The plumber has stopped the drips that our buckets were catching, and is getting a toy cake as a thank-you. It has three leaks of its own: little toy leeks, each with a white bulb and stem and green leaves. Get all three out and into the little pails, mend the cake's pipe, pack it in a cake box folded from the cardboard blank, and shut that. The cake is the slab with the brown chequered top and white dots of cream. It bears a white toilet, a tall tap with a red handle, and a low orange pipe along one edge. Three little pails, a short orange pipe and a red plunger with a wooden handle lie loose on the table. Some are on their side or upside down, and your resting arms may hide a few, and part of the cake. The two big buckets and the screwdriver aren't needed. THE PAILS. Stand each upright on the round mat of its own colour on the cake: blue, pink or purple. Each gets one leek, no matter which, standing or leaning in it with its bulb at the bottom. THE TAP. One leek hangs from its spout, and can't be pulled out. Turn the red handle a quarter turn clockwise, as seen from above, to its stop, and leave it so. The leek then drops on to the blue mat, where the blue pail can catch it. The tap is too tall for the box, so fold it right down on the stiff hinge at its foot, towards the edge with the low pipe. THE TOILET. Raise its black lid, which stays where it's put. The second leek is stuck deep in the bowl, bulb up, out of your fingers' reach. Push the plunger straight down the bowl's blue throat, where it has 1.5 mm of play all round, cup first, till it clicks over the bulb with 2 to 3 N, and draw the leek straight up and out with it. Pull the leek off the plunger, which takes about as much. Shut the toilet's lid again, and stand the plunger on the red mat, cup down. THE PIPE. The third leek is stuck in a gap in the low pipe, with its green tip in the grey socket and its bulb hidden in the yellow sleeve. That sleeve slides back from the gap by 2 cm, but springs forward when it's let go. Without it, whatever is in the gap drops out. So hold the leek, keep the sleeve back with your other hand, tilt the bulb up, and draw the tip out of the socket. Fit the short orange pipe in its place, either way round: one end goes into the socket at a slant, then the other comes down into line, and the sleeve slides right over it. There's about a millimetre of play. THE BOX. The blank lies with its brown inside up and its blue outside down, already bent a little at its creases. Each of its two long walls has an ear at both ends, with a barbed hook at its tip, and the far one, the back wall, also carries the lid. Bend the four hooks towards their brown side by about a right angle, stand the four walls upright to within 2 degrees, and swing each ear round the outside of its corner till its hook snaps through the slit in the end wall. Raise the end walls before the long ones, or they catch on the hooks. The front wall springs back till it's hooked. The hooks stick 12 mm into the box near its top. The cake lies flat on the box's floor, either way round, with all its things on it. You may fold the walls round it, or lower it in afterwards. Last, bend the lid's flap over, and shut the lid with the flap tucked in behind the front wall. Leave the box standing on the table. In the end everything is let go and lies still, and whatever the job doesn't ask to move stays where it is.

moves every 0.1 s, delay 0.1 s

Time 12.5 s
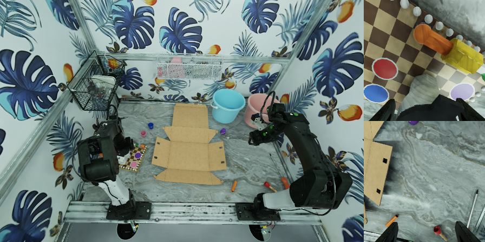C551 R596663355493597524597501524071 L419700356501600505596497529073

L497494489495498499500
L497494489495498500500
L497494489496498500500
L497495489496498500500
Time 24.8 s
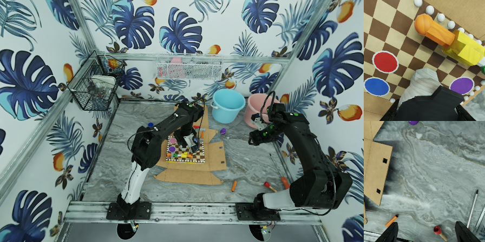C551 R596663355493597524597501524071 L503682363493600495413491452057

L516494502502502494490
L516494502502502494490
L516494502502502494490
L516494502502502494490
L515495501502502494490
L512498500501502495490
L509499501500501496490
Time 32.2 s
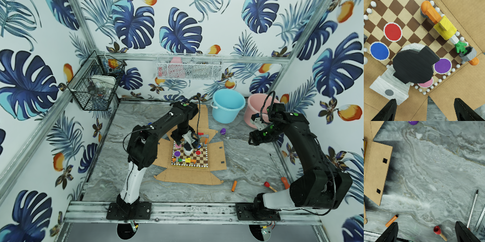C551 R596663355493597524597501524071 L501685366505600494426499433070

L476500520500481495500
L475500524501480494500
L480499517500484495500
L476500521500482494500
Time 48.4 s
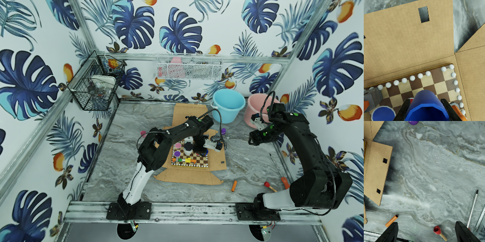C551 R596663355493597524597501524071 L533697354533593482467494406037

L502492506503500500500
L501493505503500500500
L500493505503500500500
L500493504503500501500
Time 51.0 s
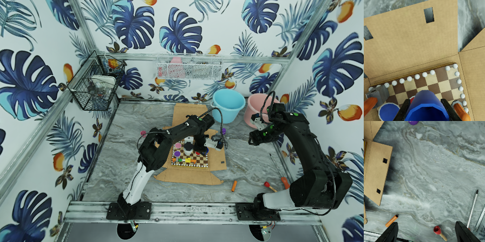C551 R596663355493597524597501524071 L534696355532593485467496406037

L498518498
L501513501
L501511501
L501512501
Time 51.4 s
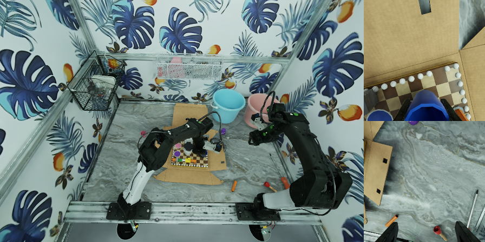C551 R596663355493597524597501524071 L533701354531594484467495406037

L500509500
L501509501
L500510501
L500512500
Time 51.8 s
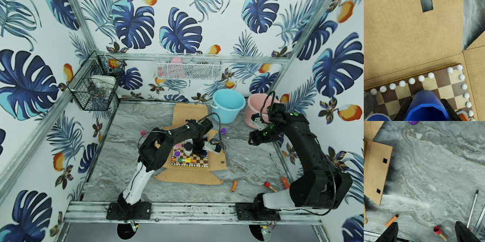C551 R596663355493597524597501524071 L533702354532593485467496406037

L499511499
L499509500
L499508499
L499507499
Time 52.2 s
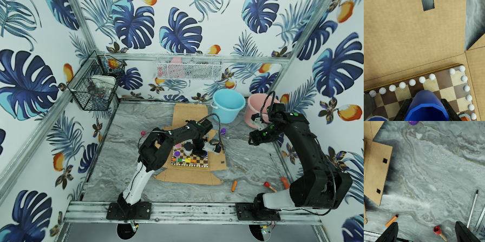C551 R596663355493597524597501524071 L533703354533593485467497406037

L498507499
L498507499
L498507499
L498507499
L498507499
L498507499
L499506499
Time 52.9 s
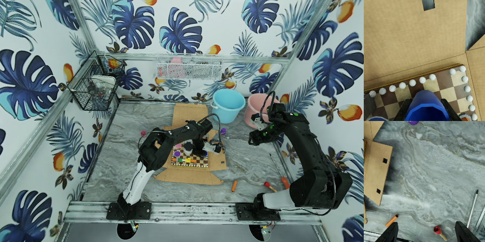C551 R596663355493597524597501524071 L533704354533593485467496406037

L499505500
L500503500
L500502500
hold
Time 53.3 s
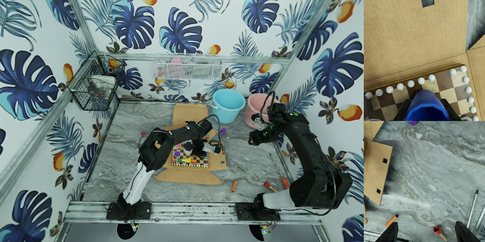C551 R596663355493597524597501524071 L533705354532593485467496406037

hold
L500502500500500500514
L500501500500500500512
L499501500500500500508
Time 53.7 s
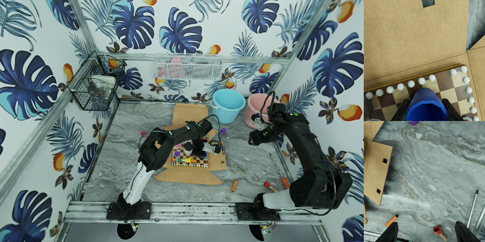C551 R596663355493597524597501524071 L533705354533593485467497406048

L499501499
hold
hold
L493483502
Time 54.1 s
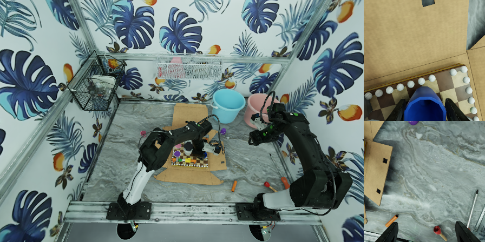C551 R596663355493597524597501524071 L533705354533593485467496406048

L487465504501499500500
L488459502507495501495
L493454501514490502495
L498457499520486502490
L502468496521484504490
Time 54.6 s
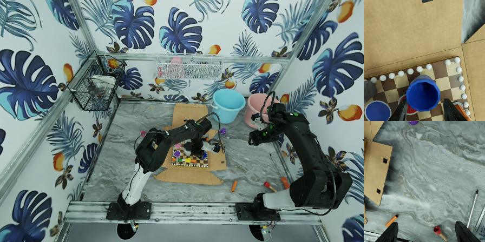C551 R596663355493597524597501524071 L529697353529596494473502404041

L505480496522482505490
L504484501522480505490
L502485505524478504490
L503481507525478502490
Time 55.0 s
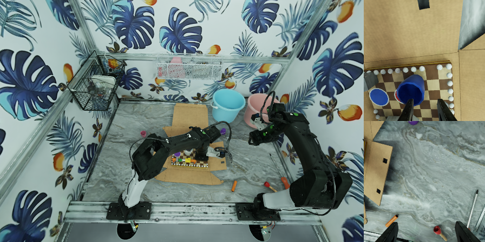C551 R596663355493597524597501524071 L531697348518597514484517403026

L504481506526478501490
L504483506526478501490
L503488506526478501491
L502494506526477502493
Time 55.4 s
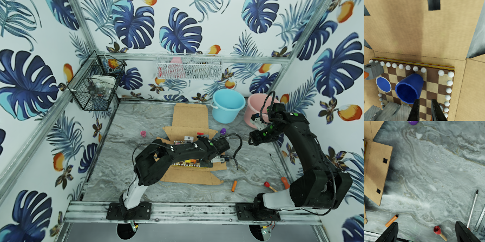C551 R596663355493597524597501524071 L534696346508593537497537407011

L501500506524478503494
L500504506521480503495
L499499507519483502500
L498491509515487500500
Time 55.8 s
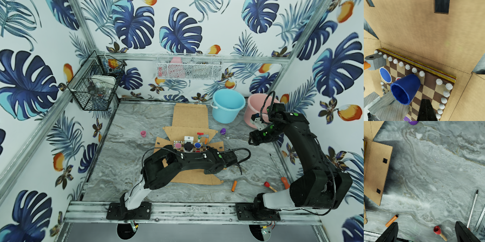C551 R596663355493597524597501524071 L535701344496585553509553416000

L499489509514488500500
L500491507513489501500
L501495504514489502500
L499498501514489503500
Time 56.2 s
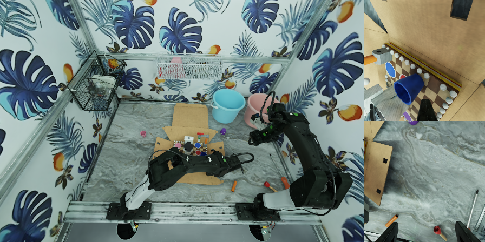C551 R596663355493597524597501524071 L535700345491580559515560422000

L497495502511492503500
L496491505509494502500
L496487507507496501500
L497487507506497500500
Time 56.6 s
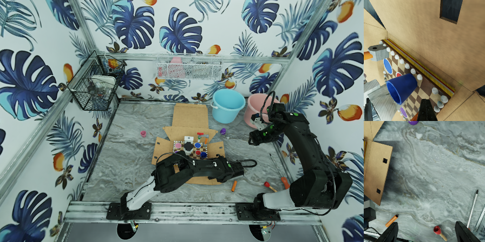C551 R596663355493597524597501524071 L536702343485575564518566427000

L498489507505498500500
L498490506504498500500
L498490506504498500500
L498490506504498500500
L498490506504498501500
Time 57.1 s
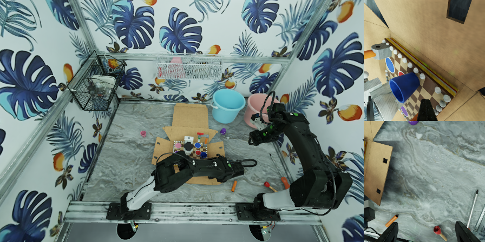C551 R596663355493597524597501524071 L536702343485575564519566427000

L498490506504499501500
L499490506504499501500
L499491506504499500500
L499491506504499500500
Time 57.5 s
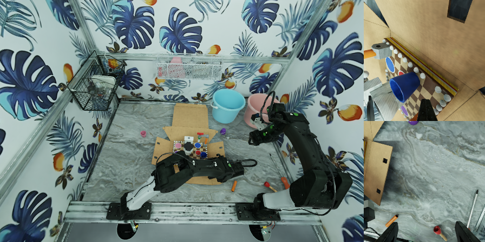C551 R596663355493597524597501524071 L535702343484575564519566427000

L499491506504499500500
L499491506504499501500
L499491506504499500500
L499491505504499500500
L499492504503499500500
L499492504503499500500
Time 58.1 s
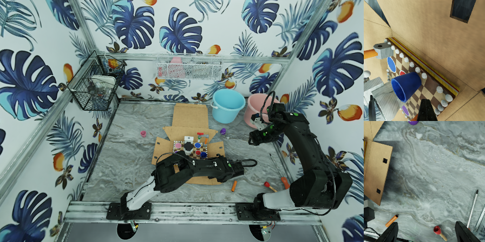C551 R596663355493597524597501524071 L535701344484574565518567428000

L499492504503499500500
L499492504503499500500
L499492504503499500500
L499493504503499500500
L499492503503499500500
L500493503
L500494503
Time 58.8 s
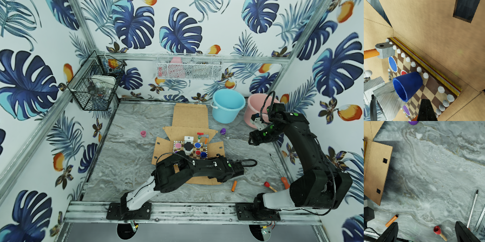C551 R596663355493597524597501524071 L535701344484574566518568429000

L500494503
L500494502
L500494502
L500494503
L500494503
L500494502
L500494502
L500494502
L500494503
L500494503
L500494503
L500494502
L500494502
L500495502
L500496502
L500496502
L500496501
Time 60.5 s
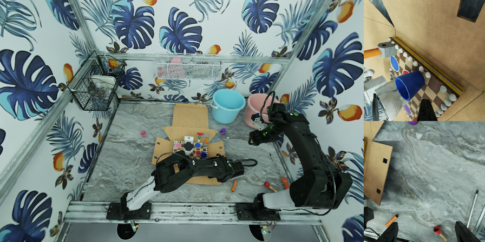C551 R596663355493597524597501524071 L535700344484573566519568429000

L500497501
L500497501
L499505507
L498513513501499500500
L496515518
L493517523
L491514524
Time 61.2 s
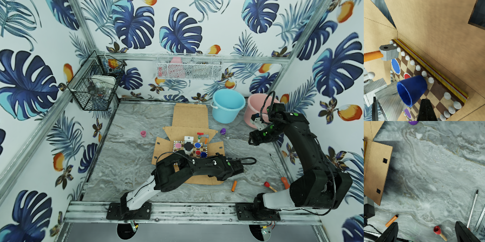C551 R596663355493597524597501524071 L534702348484573567521569430000

L494510523
L495507522
L495506522
L494506522
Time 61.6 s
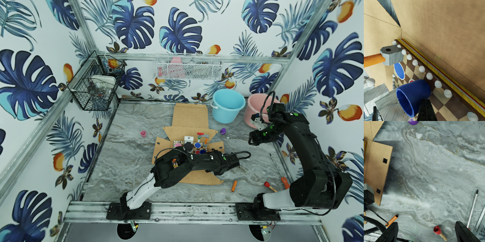C551 R596663355493597524597501524071 L532703355483573567521569430000

L493506522
L494505522
L494505522
L495504520
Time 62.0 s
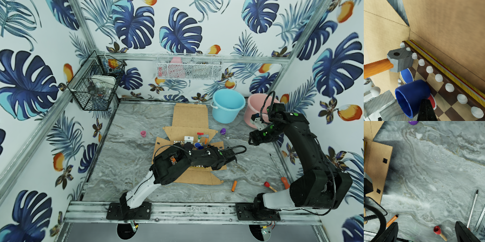C551 R596663355493597524597501524071 L530703361482572567520569431000

L496504518
L497505515
L499505509
L499505508
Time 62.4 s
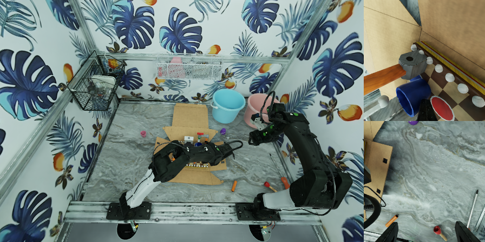C551 R596663355493597524597501524071 L529703366482572567520570431000

L499506508
L499506508
L498506510
L498506510
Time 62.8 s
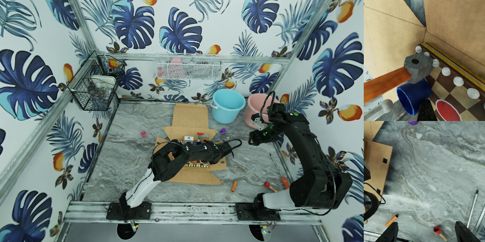C551 R596663355493597524597501524071 L528703368482571568519570431000

L499506508
L500506505
L501507502
L502507501
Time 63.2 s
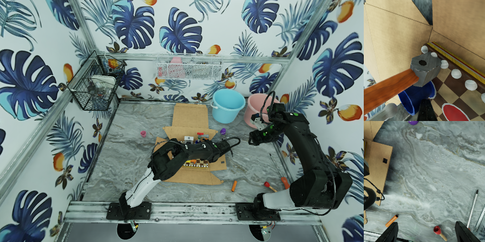C551 R596663355493597524597501524071 L527703370482571568519570431000

L502507501
L502507501
L502507501
L502507501
L501507501
L502507501
L501507501
L500507500
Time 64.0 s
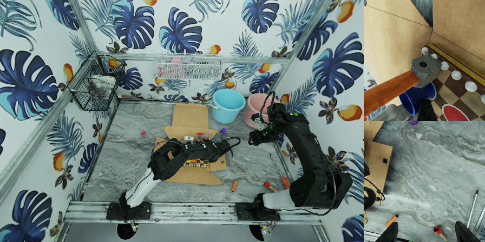C551 R596663355493597524597501524071 L528703370482571568519570431000

L500507500
L500507500
L500507500
L500507500
L499506500
L499506500
L499504499
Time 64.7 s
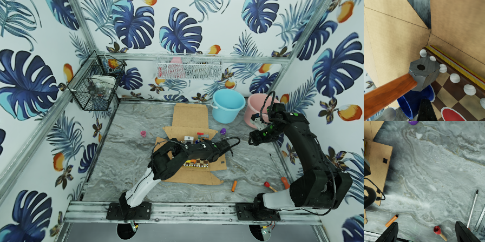C551 R596663355493597524597501524071 L528704370483572567519569431000

L500502499
hold
hold
R487501504500493500465 L502492487
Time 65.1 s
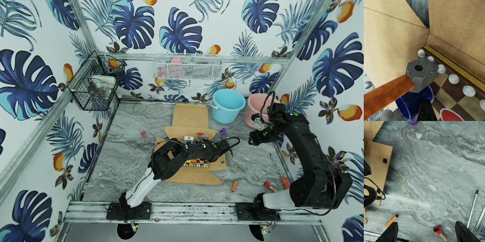C551 R596663355493597524597501524071 L528704370483572567519569430000

R474501509500486500466 L505484475
R472502510501485500483 L505482474
R471501513501484500500 L503469471500498498500
R471499515502483501500 L498456474501497496500
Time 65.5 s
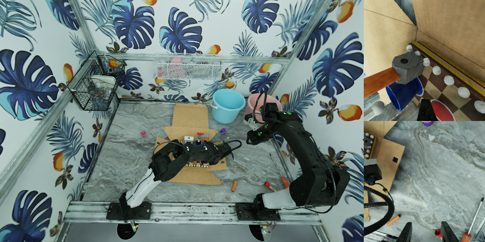C551 R589664356490597522593501535037 L528705365482573566517568429000

R472498515502484501500 L495450480501496495500
R472499515502483502500 L489441485502495493500
R472499514502484502500 L483440488501495492500
R470499514502483502500 L479440489500495492500
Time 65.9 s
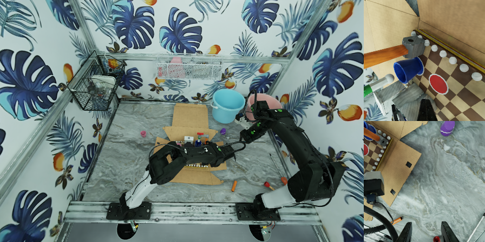C551 R579665359486597520586502552037 L526694359481574565521567429000

R477498511502487501500 L482453490500496494500
R477498511502486502500 L478458489499496495540
R476498512502485502500 L474461489498496496540
R470499514502483502500 L470456488498496496540
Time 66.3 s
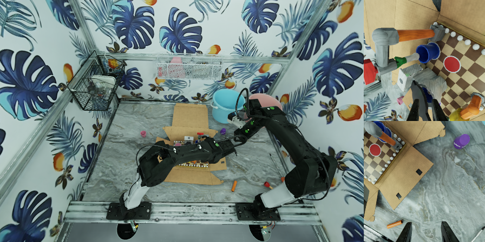C551 R573665361483597518579502562037 L523684357483575564526566430027

R476500510502487502500 L475460491499496495532
R476499510502486502500 L471461494499495493524
R475499511501485502500 L465465495498493492508
R469499513501483502500 L458465496498492491500
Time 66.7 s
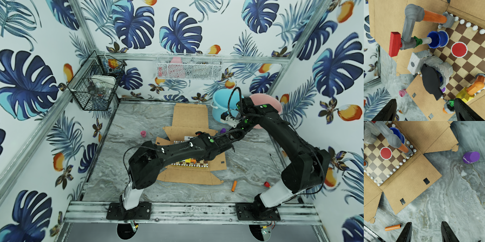C551 R565665365480596517568501573037 L515674355485577562531563429070

R476501508500486502500 L468469497499494492500
R476501506500486502500 L467474499499493490500
R475500508500485502500 L464481501499492488500
R469500510500482502500 L457484504498491486500
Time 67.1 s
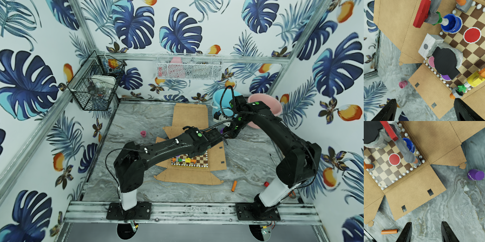C551 R557666368477596515557501582037 L504668355485579559541560431070

R466502509500481501500 L456483508500490482500
R467502508499480501500 L461484510501490480500
R468502507499481501500 L466488510501492481500
R468502507499481502500 L469490511501493481500
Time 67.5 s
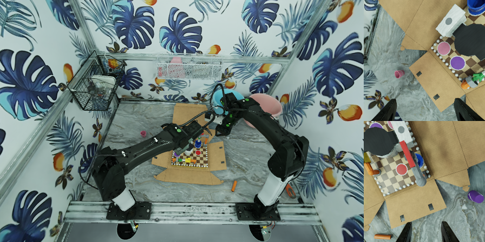C551 R547666372474596511541500591037 L487666358488582556558552437070

R468503506498480501500 L469491511501493481500
R469503505498481501500 L470490511502494481500
R469503505498480501500 L470489512502494481500
R469504503497480501500 L470490512502494481500
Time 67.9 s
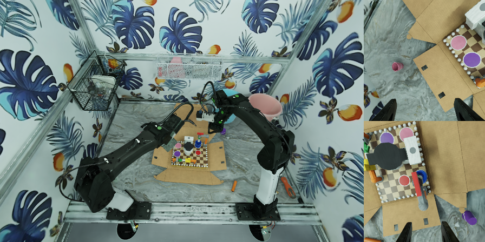C551 R537666375472596508524499597037 L473667361494584554573541445070

R470504503497480501500 L472490512502495482500
R480505499497486501500 L472491512503495482500
R490505494496491500500 L473492513504496481500
R497504492496495500500 L473492514504496481500
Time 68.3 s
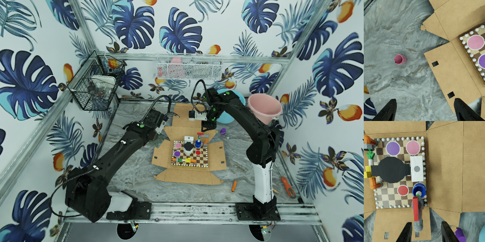C551 R529667378470595505510499599037 L461668364499585553583530453070

R498502495497497501500 L476497516505497482500
R497503496497498501500 L479501519506498483500
R497503496497498501500 L480506520506498484500
R497503496497498501500 L491499517506500488500
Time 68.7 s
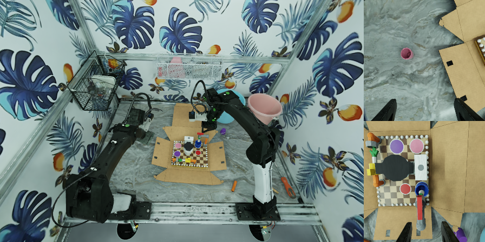C551 R530667377471596503509500600037 L447672368507585553592515464070

R497503497497498501500 L495506520507501489500
R497503497497498501500 L496513522507502490500
R497503497498498501500 L491522525506500490500
R497504497497499501500 L493513522507500492500
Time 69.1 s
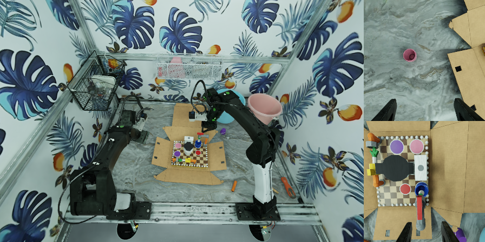C551 R529666377470595503508499600037 L442680372512584553594507468070

R497504497497499501500 L496512524509501493500
R498504496497499501500 L498512526510501493500
R498504496497499501500 L495519528509500494500
R498504496497499501500 L496514523508501495500
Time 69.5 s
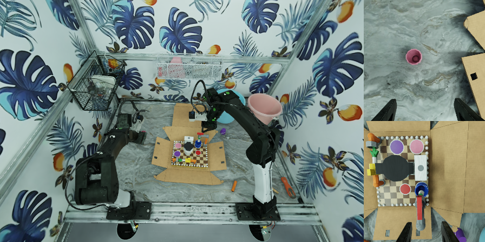C551 R529666377470595503508499600037 L438689377515582555596502471070

R498505496497499500500 L497508522509501495500
R498504496497499500500 L498502522510501496500
R498504496497499501500 L498503521509501496500
R498504496497499501500 L499504517507501496500
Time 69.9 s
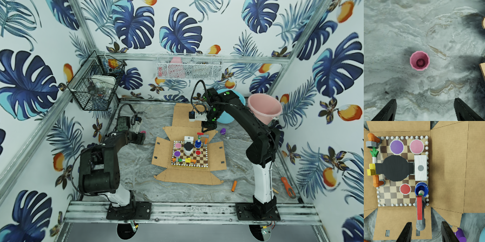C551 R529666377470595503508499600037 L436695381517580557596500472070

R498505496497499500500 L500502515506501497500
R498504496497499500500 L501499513506501497500
R498504496497499500500 L501498512506501497500
R498505496497499500500 L500498511506501497500
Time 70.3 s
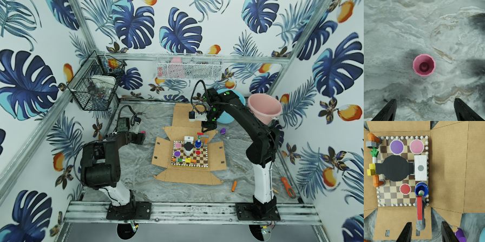C551 R529666377470595503508499600037 L435699384518579558596499473070

R498504496497499501500 L500499510505501497500
R498504496497499501500 L501500510505501497500
R498504496497499500500 L502497508505501498500
R498504496497499500500 L503494507505501498500
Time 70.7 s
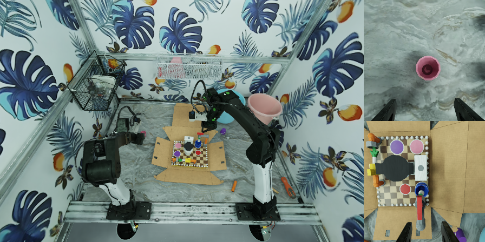C551 R529666377470595503508499600037 L434701385518579559596498473070

R498504496497499500500 L503492506504501498500
R498504496497499501500 L503492506504501498500
R498504496497499501500 L503492505504501498500
R498504497497499501500 L503492505504501498500
R498504497497499500500 L503492505504501498500
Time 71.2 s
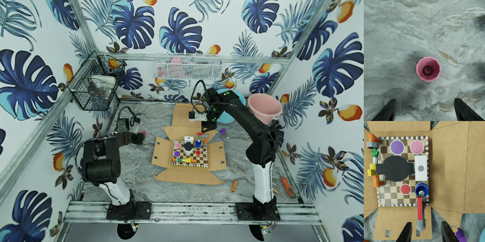C551 R529666377470595503508500600037 L434701385518578560596498473070

R498504497 L503493505504501498500
R498504498 L503493505503501498500
R498504498 L502493504503501499500
R498503498 L502494503
